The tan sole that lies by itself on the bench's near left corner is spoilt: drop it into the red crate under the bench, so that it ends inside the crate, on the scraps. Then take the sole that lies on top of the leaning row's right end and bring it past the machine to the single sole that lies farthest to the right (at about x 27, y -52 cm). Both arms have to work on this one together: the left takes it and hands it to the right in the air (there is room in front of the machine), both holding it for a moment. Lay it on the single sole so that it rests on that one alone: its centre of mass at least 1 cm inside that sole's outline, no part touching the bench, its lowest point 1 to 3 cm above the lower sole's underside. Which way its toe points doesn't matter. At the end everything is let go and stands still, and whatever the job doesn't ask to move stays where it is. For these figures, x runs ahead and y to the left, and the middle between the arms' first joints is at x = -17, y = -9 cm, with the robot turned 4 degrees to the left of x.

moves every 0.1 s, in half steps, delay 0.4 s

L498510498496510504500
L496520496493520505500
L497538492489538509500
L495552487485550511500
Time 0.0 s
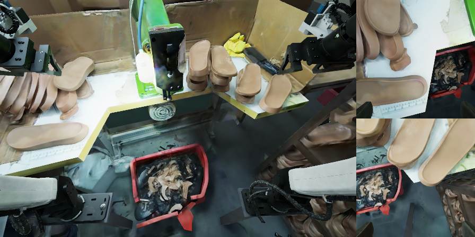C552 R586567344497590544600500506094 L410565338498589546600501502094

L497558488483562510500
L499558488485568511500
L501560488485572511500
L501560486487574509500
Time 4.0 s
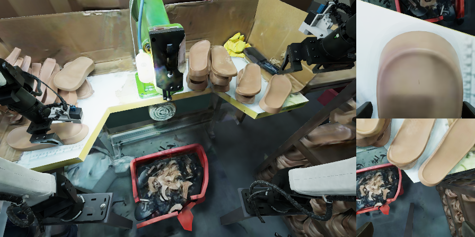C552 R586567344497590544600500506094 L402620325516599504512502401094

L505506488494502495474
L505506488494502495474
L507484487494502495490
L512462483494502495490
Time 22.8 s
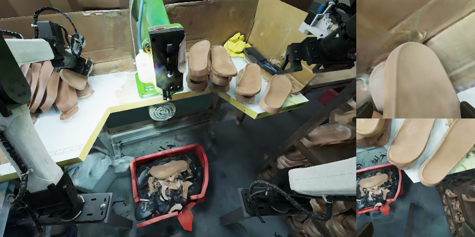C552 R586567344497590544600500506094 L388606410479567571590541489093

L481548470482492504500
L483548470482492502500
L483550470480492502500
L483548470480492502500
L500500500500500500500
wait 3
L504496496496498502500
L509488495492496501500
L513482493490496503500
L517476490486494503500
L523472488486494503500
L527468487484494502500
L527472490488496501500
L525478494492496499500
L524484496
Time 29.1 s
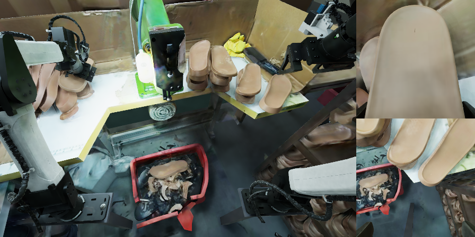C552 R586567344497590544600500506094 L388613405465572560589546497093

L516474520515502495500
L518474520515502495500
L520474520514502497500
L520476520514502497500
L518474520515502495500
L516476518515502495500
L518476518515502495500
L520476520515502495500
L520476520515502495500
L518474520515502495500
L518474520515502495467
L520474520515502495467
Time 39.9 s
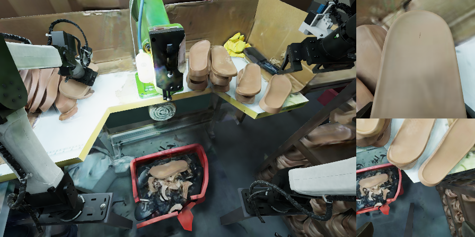C552 R586567344497590544600500506094 L394613397470574560589544490086

L501502508
L501502508
L501502508
L501502508
L501502508
L501502508
L501500506
L501502506
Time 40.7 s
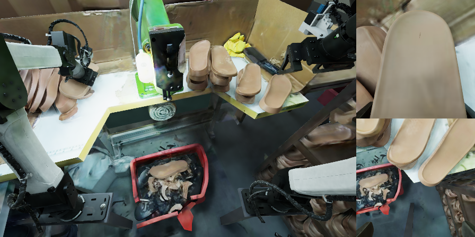C552 R586567344497590544600500506094 L394613397471574560589544489086

L500500504
L500500504
hold
L500500504
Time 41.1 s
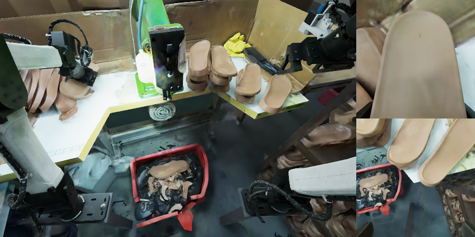C552 R586567344497590544600500506094 L394613398471574561589544489086

hold
hold
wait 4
L502480498
L506458497
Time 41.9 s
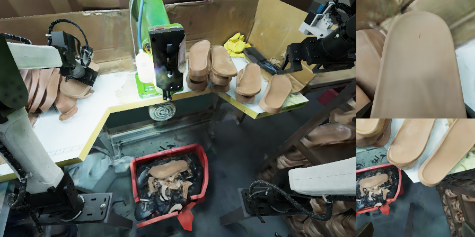C552 R586567344497590544600500506094 L394614398472574562589544488086

L511434491
L514410483
L514394475
L514380463
L516376457506498501490
L516368453510498501490
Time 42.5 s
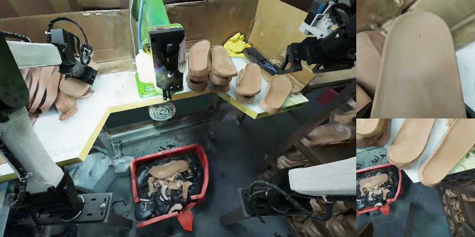C552 R586567344497590544600500506094 L394612399472575561589543488086

L516382463512498501490
L515404471512498503490
L514426479510498501490
L512436479508498501490
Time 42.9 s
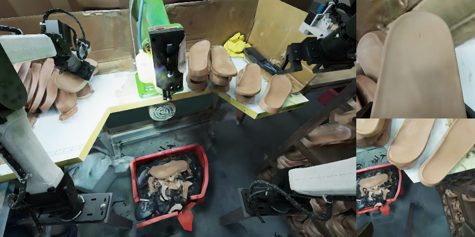C552 R586567344497590544600500506094 L394605397473577558590542486086

L512434481510498501490
L512432483510496503490
L511430485512496503490
L511430485512498501490
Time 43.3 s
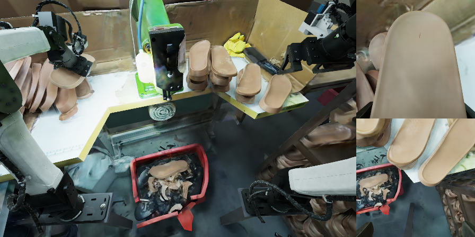C552 R586567344497590544600500506094 L395600395473577558590542486086

L511430487512498501490
L511430487512498501490
L509430487512496501490
L509430487514496501490
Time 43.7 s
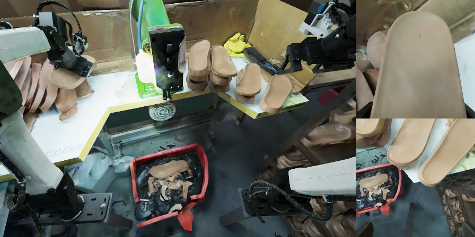C552 R586567344497590544600500506094 L395601395473577558590542486086

L509430487514496501490
L509430487512496501490
L509430487512496501490
L500500500500500500490
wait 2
L504486498
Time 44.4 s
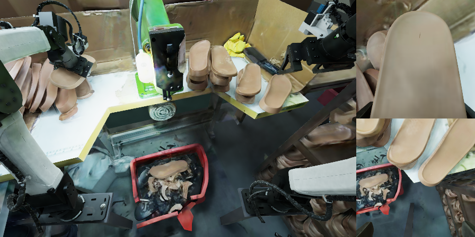C552 R586567344497590544600500506094 L395601394473577557590542486086

L506470499506500503490
L504468498506500503490
L502468498506500503490
R483506492502492502500 L520454480508508501490
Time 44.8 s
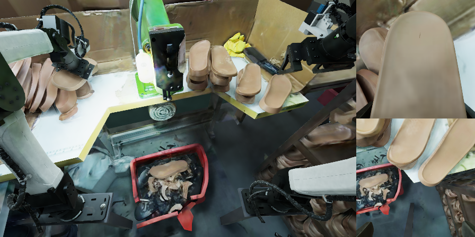C552 R586567344497590544600500506094 L395604395474579555590541484086

R463512486504484502500 L540438464508516499490
R434522474508470505500 L571422430508530497490
R409522465513458507500 L598400403510540497490
R397522462517450512500 L618404382509548495490
R393522462521446514500 L622422373505554492490
R393526466521444516500 L617466364497554490490
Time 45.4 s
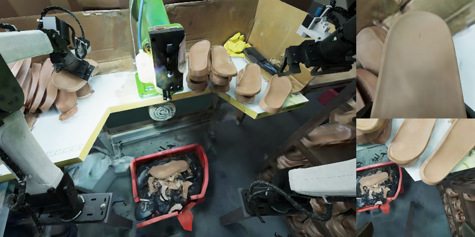C552 R584570342495591542600501509094 L397604393476580555590540481086

R393526466523442516500 L614502356489554489490
R395524466524442518500 L614524354485556489490
R397522466524444518500 L614528356485556487490
R399520464524444520500 L612528358487558485490
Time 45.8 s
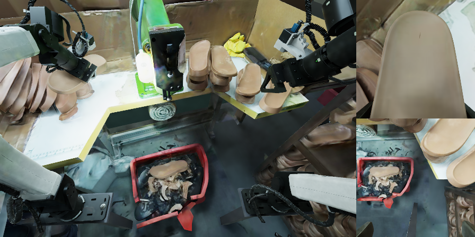C552 R569575334481588543595504532094 L413592379492577563585539464086

R401520463524444522500 L612530358489558485490
R403520461524444522500 L614532358492560483490
R404518457524444524500 L616534358492560483490
R406514455524444526500 L616534360492562481490
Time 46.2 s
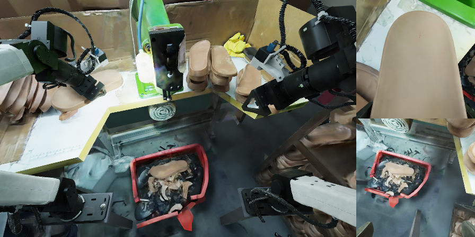C552 R554582326463583541581507558094 L429597359512581557574531441086

R408514453524444526500 L615532362492564479490
R410512451523444528500 L617526366490564477490
R413512448525444529500 L619520369490564475490
R418508450525448529500 L622506375490562473490
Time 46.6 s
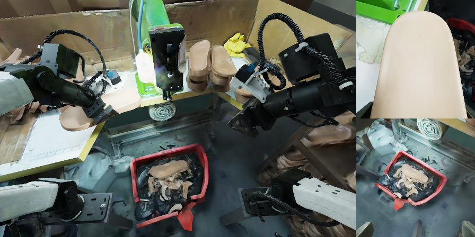C552 R541588318446577534562508578094 L446603341533582547556523420086

R422504451525450530500 L624494381489560471490
R432498457521456528500 L616478396489550471490
R439496462520460526500 L609472408485542472490
R451490469518468524500 L583476425484530478490
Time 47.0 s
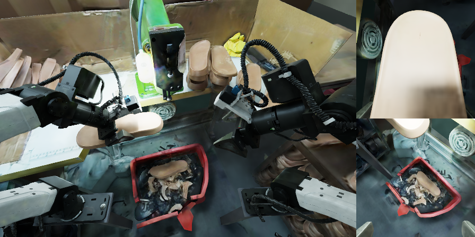C552 R529594309432570522538507592094 L464609322553581527528514405086

R460488474516474522500 L564474442486522483490
R471486483512482517500 L539470466491510485490
R479484490511486515500 L524468480495504487490
R485484493509490513500 L515470489497502490490
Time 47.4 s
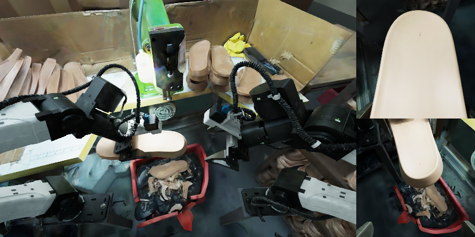C552 R521598301423563512518504598094 L482609307565576506500508400086

R489488493507490511500 L511470489497502490490
R489490493505492509500 L509472489499502490490
R489490493505492509500 L509474487499502490490
R491490493505492509500 L509474487499502492490
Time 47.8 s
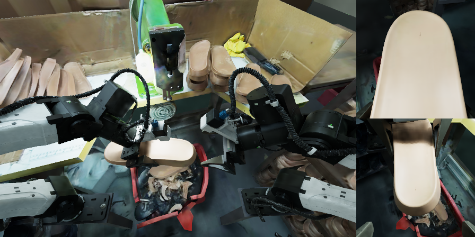C552 R518598300420559509512501599094 L488609302567574499494504400086

R491492493505492509500 L507474487499502492490
R491492493503492506500 L507474487499502492490
R491492493505492509500 L505474488499502492490
R491492493503492506500 L505474488499502492490
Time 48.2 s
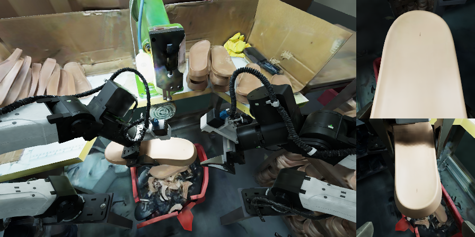C552 R518597300419558509511500599094 L488609302568573499494504400086

R491492493503492506500 L505474488499502492490
R491492493503492506500 L505474488499502492490
R491490493503492508500 L505476488499502492490
R491490493503492508500 L505476488499502492490
R492492495503494506500 L503480490501502494490
R494494495504496504500 L503482490
R494496495504496504500 L503484492
R494496495504496504500 L503484492
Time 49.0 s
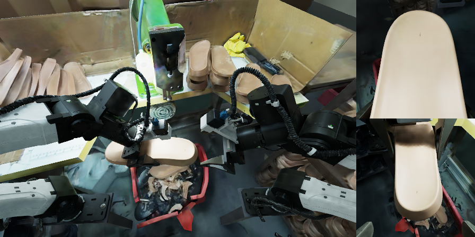C552 R517597299418557508510500600094 L488608302569573498494503400086

R494496497504496504500 L501484494
R494496497504496504500 L501484494
R494496497504496504500 L501484494
R494496497504496504500 L501484494
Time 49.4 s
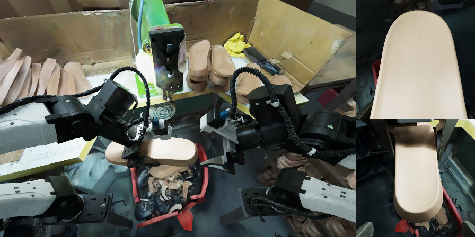C552 R517597299418557508509500600094 L489608302569572498494503400086

R494496497504496504500 L501484494
R496496496504496504500 L501488494
R496496496 L499494492
R498496496 L499502494
R498496498 L498504496
L496504496
L496504496
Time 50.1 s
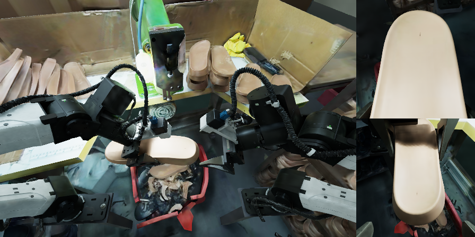C552 R517597299417556508508499600094 L489605302571571499494505400086

L496504496
L496504496
L496504496
L496504496
L498504496
L498504496
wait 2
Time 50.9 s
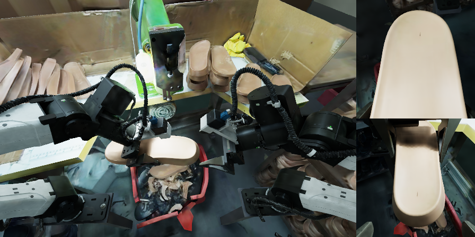C552 R516596299417555507508498600094 L489605301571571499494504400086

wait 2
R478512502502500504500
R461522504503498506500
R459524508503500506500
R462518521503506506500
R464512525505510507500
R468510523503510506500
